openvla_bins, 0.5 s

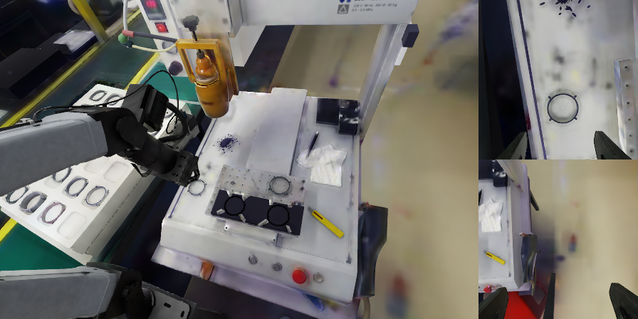R 359 -5 187, 28 12 95, 94 17 -30, 92. L -128 31 554, 28 32 91, 90 26 -36, 61. Camera 522, -15 -58 -80

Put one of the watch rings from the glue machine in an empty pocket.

128 128 128 128 128 128 255 132 140 141 124 128 131 167
